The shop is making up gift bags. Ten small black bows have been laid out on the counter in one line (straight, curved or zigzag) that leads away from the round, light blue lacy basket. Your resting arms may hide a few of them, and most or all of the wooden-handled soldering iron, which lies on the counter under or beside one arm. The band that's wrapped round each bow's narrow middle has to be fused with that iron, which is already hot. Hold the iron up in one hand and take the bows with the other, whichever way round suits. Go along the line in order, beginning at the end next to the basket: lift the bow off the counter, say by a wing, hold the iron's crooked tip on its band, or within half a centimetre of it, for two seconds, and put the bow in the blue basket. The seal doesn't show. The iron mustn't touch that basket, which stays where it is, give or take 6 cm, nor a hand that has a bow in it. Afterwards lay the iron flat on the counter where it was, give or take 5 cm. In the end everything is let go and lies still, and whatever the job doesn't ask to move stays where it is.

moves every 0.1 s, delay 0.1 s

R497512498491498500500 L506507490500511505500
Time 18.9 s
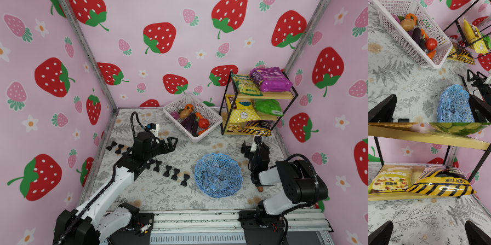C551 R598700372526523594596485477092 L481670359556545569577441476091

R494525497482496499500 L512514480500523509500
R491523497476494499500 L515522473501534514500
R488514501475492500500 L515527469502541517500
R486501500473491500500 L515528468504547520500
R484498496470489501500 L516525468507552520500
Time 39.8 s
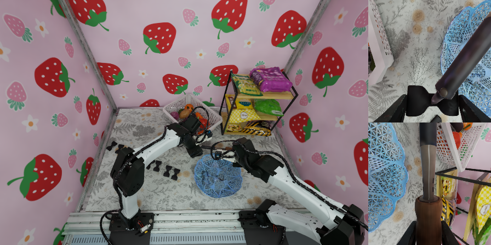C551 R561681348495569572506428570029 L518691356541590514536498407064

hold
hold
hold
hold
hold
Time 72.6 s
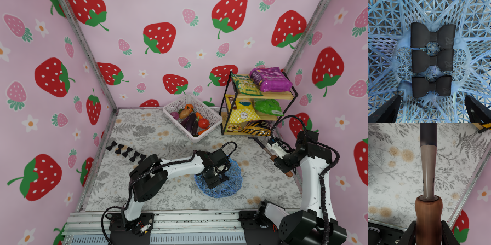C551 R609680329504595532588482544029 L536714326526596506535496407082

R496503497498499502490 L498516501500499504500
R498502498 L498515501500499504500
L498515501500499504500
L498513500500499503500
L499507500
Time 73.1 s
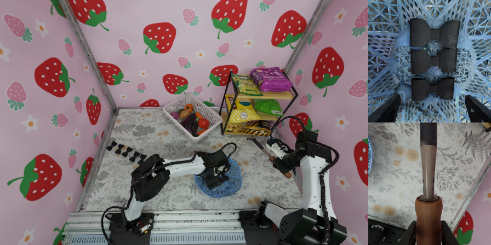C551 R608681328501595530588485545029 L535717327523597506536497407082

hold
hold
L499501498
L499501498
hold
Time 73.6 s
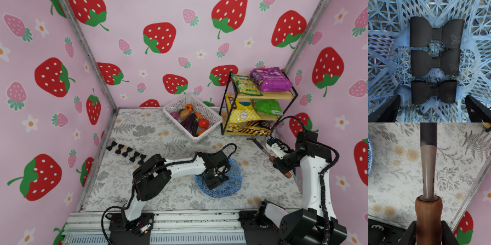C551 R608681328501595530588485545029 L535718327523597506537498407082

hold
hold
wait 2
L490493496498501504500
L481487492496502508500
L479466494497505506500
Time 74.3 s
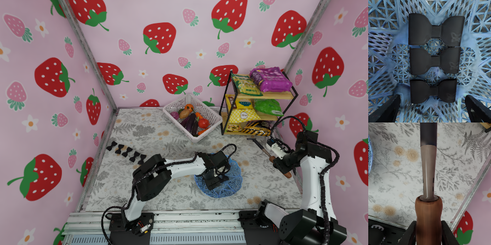C551 R607681328501595530588485545029 L534718326521598505536497407082

L484443498499509502500
L484426511503516495500
L479420520505522491500
L457443529504526493508
L442468531503528497508
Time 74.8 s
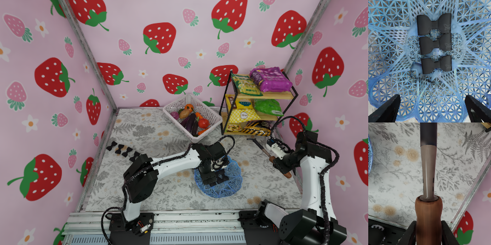C551 R607681328501595530588485545029 L528701329521598504524499403084

L428494527502529500506
L421510520501529502500
L419516514501529501500
L422515513502528499500
L425515514503526497500
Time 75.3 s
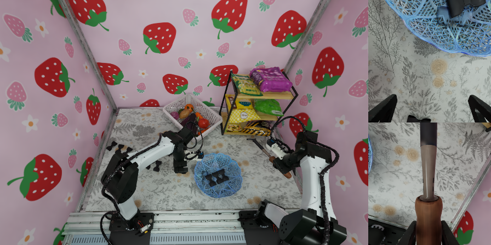C551 R607681328501595530588485545029 L496703340518598498500498400091

L428516515503523497500
L436514515502519497500
L443512513502515497500
L461508509501512496500
L474508503499509496500
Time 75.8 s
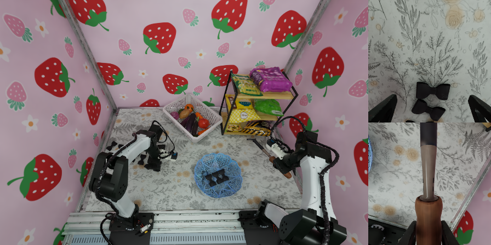C551 R608681328501595530588485545029 L466710347517599497486499401091

L489505499498507496500
L499503496498506496500
L502500495498504496500
L503500495498503496500
L503500495497502497500
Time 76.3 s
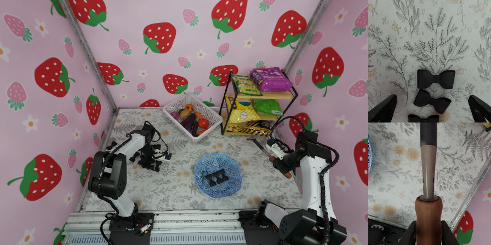C551 R608681328501595530588485545029 L460712349517598497480500402091

L503500495497501497500
L502500495497501497500
L502499495497501498500
L500499496
L499500497
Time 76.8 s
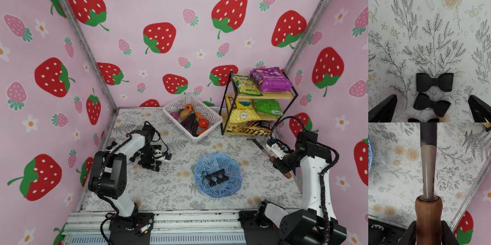C551 R608681328501595530588485545029 L462712348520598495478499402091

L499499500
hold
L500499502
L500498502
L500498503
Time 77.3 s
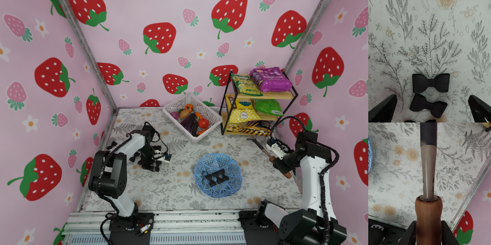C551 R608681328501595530588485545029 L461712347520598493478497402091

L500498503
L500499502
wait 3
R499496503501499495490 L501506505503499500500
R498493506501498489490 L501512509505499500500
R483485518507488482490 L501521506503499500500
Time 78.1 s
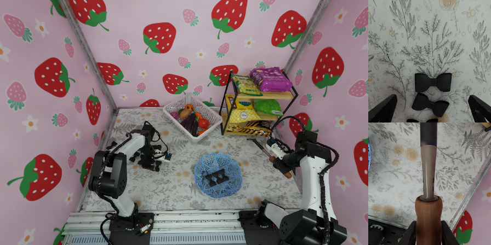C551 R607681328503595530587483546029 L462712348520598495478499402091

R470478528511481478490 L500528500
R449474539519471476490 L499526498499499500500
R436474546525465476490 L500521499
R428482545528463479490 L500515501
R425489542530463482490 L500514499500499500500
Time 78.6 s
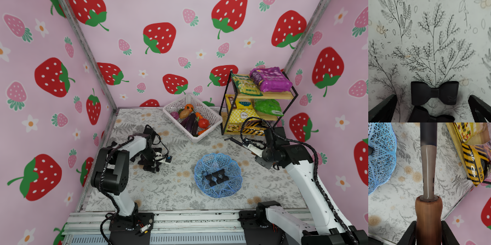C551 R585675339508587548552455573029 L461720348520598494478499402091

R437499534526469485490 L500511498
R447504528524474488490 L500508498
R465503523519483492490 L500506498
R478502519515490495490 L499505497
R488493517512496498490 L499505497
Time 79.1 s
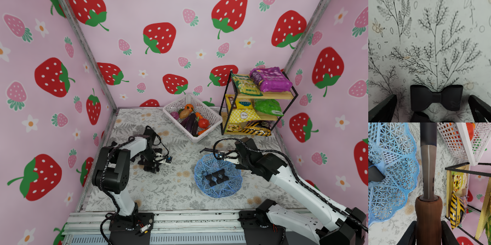C551 R563683344496576564509436576029 L462722348520598494478499402091

R493489515510499499490 L499505497
R496487514509500500490 L500503498
R497489512508501500490 L500502499
R497490511507501500490 L500502499500500500462
R498491510506501500490 L500502499500500500462
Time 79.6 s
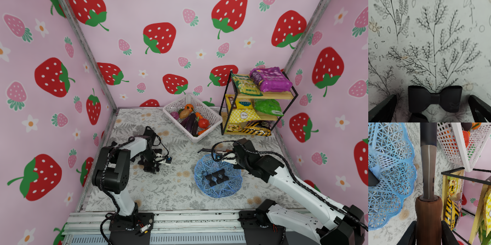C551 R561683346494573568506432573029 L461722347520598494479498402082

R498492508505501500490 L500502500500500501480
R499494505504501501490 L499502500500500501490
R499495503 L499502500500500501490
R499497502 L499502500500500501490
L497493490495499502490
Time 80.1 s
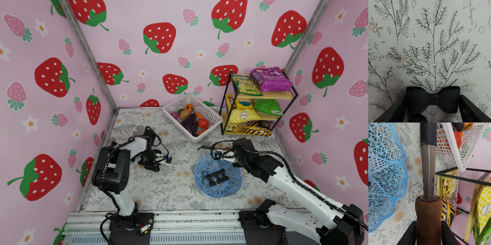C551 R561681349495570572506429570029 L462722347521598494479499402064

L495485480491498503490
L506465491494491500490
L517446502497484498490
L539436517503475493490
L558435522505468488490
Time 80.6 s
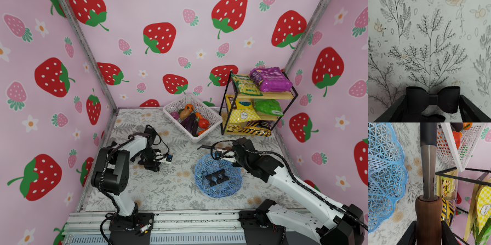C551 R561681349495569572507428569029 L463716347521597492489494401064

L573447514503464484490
L580456512502462483490
L580461507503467484490
L578460506505471484490
L569463511506479487490
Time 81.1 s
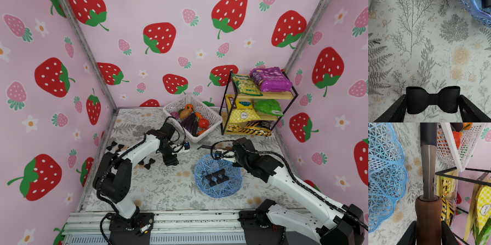C551 R561681349495569572507428569029 L490704349532595503523495403064

L561467517506485490490
L550472525506490493490
L542482525505494495490
L532486520504496497490
L528485516504498498490
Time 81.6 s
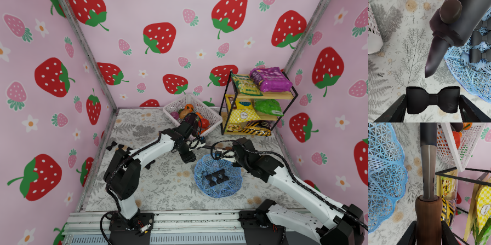C551 R561681349495569572507428569029 L510699352539592509535494407064

L524479514505499498490
L519476512505500498490
L512475509505500498490
L507475507505500498490
L505478505504500498490
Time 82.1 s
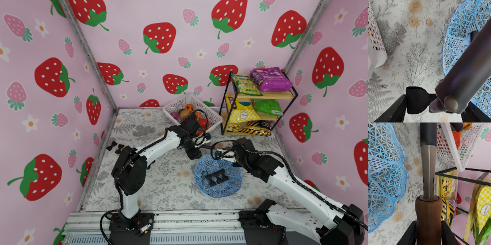C551 R561681349495569572507428569029 L517697356540591511536495407064

L505481505504500498490
L505482505504500498490
L506482505505500498490
L506482506505500498490
L506482506505500498490
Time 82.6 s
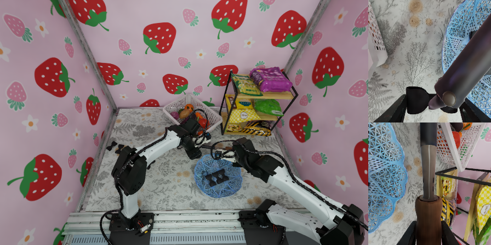C551 R561681349495569572507428569029 L517696356539591511537495407064

L506484505504501498490
L503489502503501499490
L501494500
L499497499
L500497500
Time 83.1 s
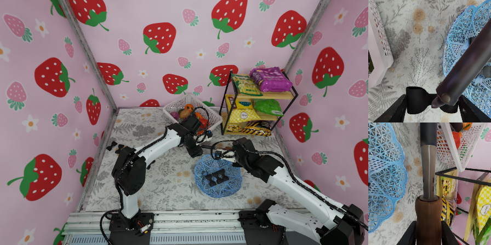C551 R561681349495569572507428569029 L518692357540591513536498407064

L500497500
L500496500
L500496500
L500497500
L500496500
L500497500
L500498500
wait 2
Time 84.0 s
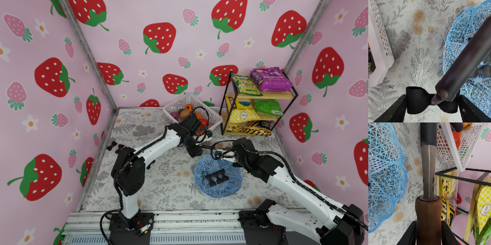C551 R561681349495569572507428569029 L518692357541590514536498407064

hold
hold
hold
hold
hold
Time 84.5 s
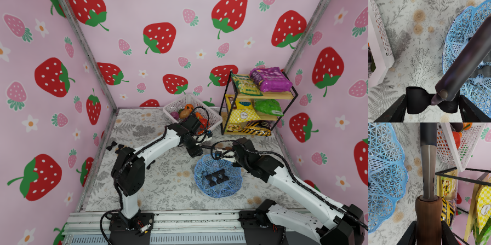C551 R561681349495569572507428569029 L518691357541590514536498407064

hold
hold
hold
hold
hold
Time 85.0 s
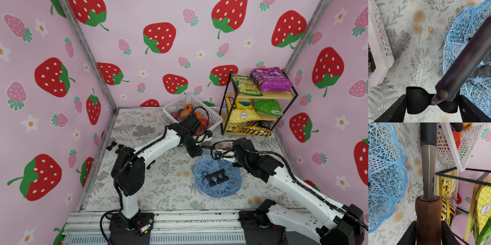C551 R561681349495569572507428570029 L518691357541590514536498407064

hold
hold
hold
hold
hold
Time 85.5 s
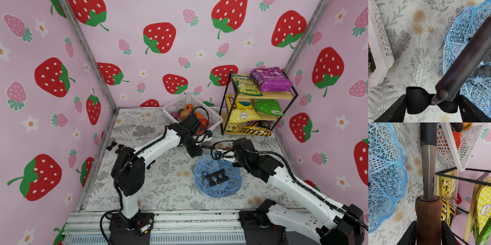C551 R561681349495569572507428570029 L518691357541590514536498407064

hold
hold
hold
R503498501499496499490
R505495502498491498490
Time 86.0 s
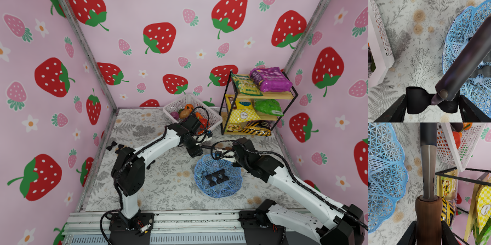C551 R561681349494569572507429570029 L518691357541590514536498407064

R527502495493500500490
R549508489489510501490
R552509479482520504490 L493503498500499500490
R544508472476524508490 L486505496
R538504468474528514490 L482506489498496503490
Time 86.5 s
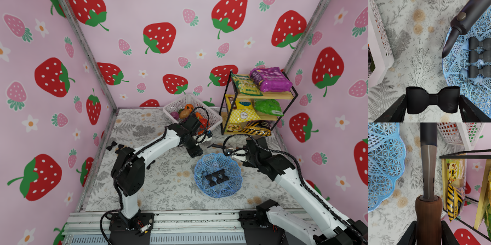C551 R575681346502576565518436575029 L517692356540590514536498407064

R540503465473532519490 L483504485497494505490
R550505463475537522490 L501502479495493508490
R552507462476538524490 L515505472493493512490
R548508465481535523490 L542506463493496514490
R541507469485531522490 L560508463493498514490
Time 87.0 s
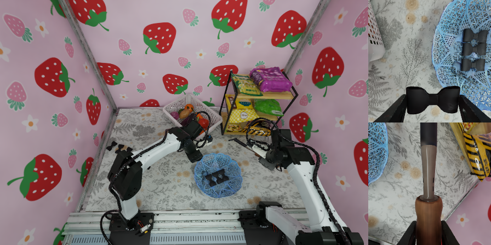C551 R597679336509590542566463565029 L519692349535593512538498408064

R526506476490522518490 L571519470496498511490
R516505483493515515490 L574527476498498507490
R502504490496506511490 L546544483498497507490
R495504494497501509490 L521556488497496508490
R492503496497498507490 L500557493497495508490
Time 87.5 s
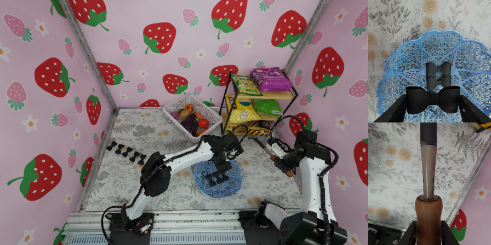C551 R609680329507594532587479544029 L549698335531595508532498405064

R492503496497498506490 L495552499498495507490
R493503496497498505490 L495544501499496506490
R494503496497498505490 L496537502499497505490
R495503496497499504490 L496528502499497504519
R496502497498499503490 L496523501499497504519
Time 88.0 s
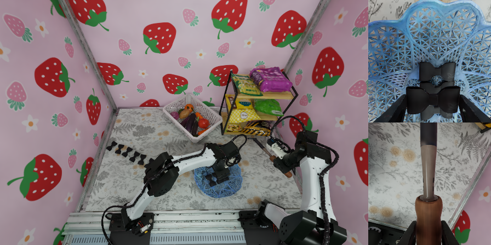C551 R608681329503595531588482545029 L548711334526596506534497406066

R497500498 L495520501499498504513
L495519501499498505500
L494518500499498505500
L494518500499498505500
L494518500499498505500
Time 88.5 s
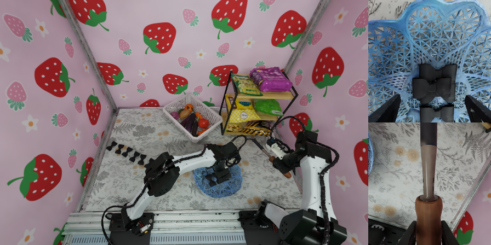C551 R607681328501595530588485546029 L549712334527596507534497406082

L494518500499498505500
L494516499499498505500
L495511499499498504500
L497504499
hold
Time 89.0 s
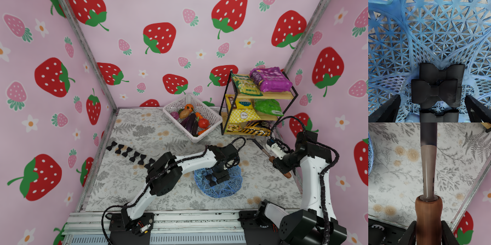C551 R607681328501595530588485546029 L547716334523597507536498407082

L499499499
L499499499
L499499498
hold
hold
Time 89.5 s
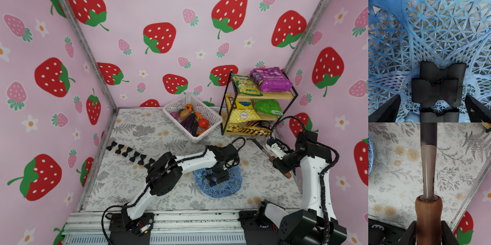C551 R607681328501595530588485546029 L547717334522597507537498407082

hold
L501498501
L501498501
L501498501
L493491498499501502500
L485484494497502505500
L481464495498506504500
L481443499500511500500
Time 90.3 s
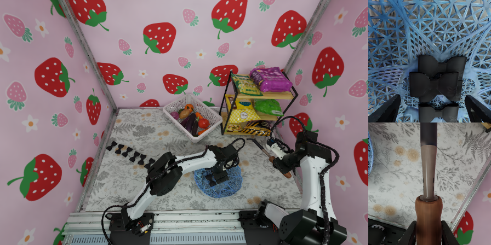C551 R607681328501595530588485546029 L544716333517598504536498407082

L468433506502518497500
L456429511504524495500
L432448513503529499508
L415473510501532504508
L408496507500536508506
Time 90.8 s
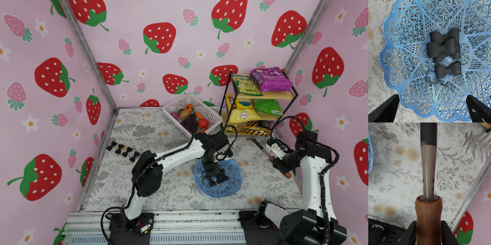C551 R607681328501595530588485546029 L529696336519598504516501401087

L410506509501538509500
L414508513502540507500
L417507517503541506500
L419508522505541506500
L420511524507541506500
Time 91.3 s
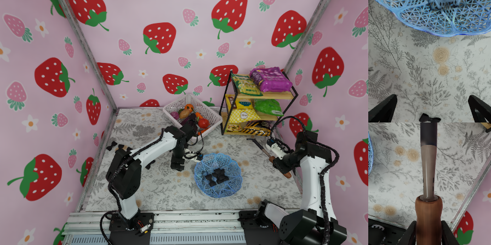C551 R607681328501595530588485546029 L493700343507600498479499402091

L420516522506536506500
L421519520506531505500
L428520515504523504500
L436521510503516503500
L455515506502511501500
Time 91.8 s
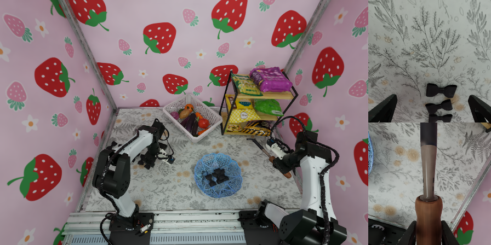C551 R607681328501595530588485546029 L460709349499600498452497413091

L469511502502508500500
L484504501502507500500
L493502498501505500500
L497499498501504499500
L498499496
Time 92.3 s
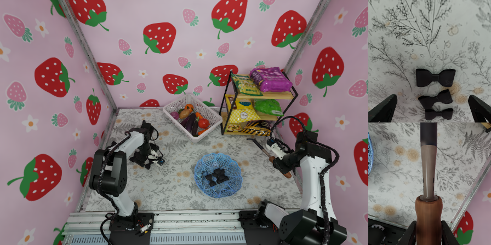C551 R607681328501595530588485546029 L450713351498600499446498416091

L499499495
L499499495
L499498496
L499498498
L500499498
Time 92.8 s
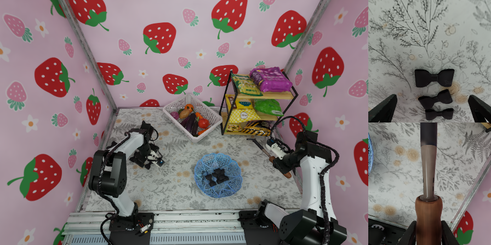C551 R607681328501595530588485546029 L449713351498600500444499417091

hold
L501501499
L501500499
hold
hold
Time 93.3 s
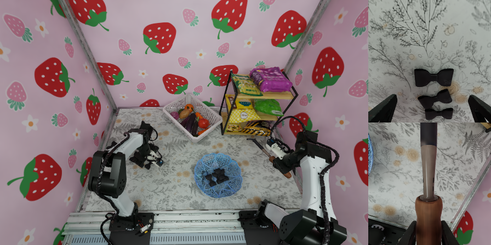C551 R607681328501595530588485546029 L449713350498600500444499417091

R499497503500499495490 L501506504501499500500
R499494506501498489490 L501512508503499500500
R483486518507489482490 L501521506502499500500
R469477528513481477490 L500527502500499500500
R446472538521470476490 L500526502
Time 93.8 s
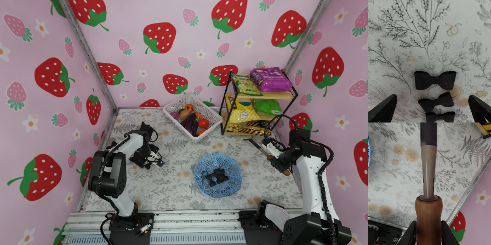C551 R604679331508594532580475554029 L450715350499600501444500417091

R434472544526465476490 L500523503
R427482543528463479490 L500518504500499500500
R424493539529463482490 L500516502499499501500
R437505529525469485490 L500513501
R447509523523474489490 L500510501
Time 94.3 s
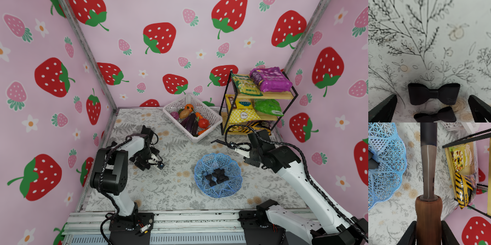C551 R573676343502581559529443577029 L449721350499600500444500417091

R466507519518483493490 L500508501
R478504515514489495490 L500507501
R488496514512495498490 L500507501
R493493511510498499490 L500507500
R496493509508500500490 L499506501
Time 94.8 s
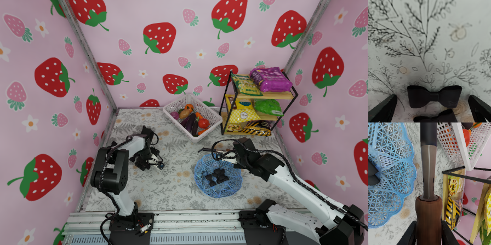C551 R562682346495574567507433574029 L449722350499600500444499417091

R498493508507501500490 L499503501
R498495506506501500490 L499502501500499500462
R499495506505501500490 L499502501500499500462
R499496505504501500490 L500502501500500500480
R499496504503501501490 L500502501500500500490
